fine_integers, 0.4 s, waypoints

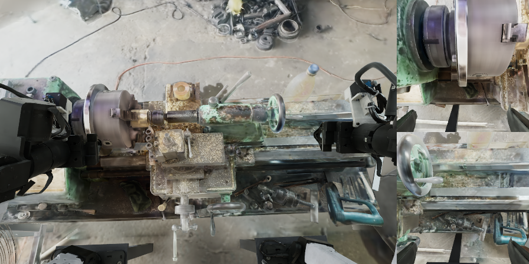R 276 -354 1239, 46 2 -89, 0 -100 -2, 92. L 270 253 1245, 48 0 -87, -1 -100 0, 92. Camera 70 -24 1766, 39 -1 -92, -4 -100 -1
27587,-35357,123890,-30301,147,-7380,9180,27049,25299,124476,30414,-147,7863,9180

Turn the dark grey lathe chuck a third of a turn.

27587,-35357,123890,-30301,147,-7380,9180,32185,25337,125149,30521,-112,7601,3563
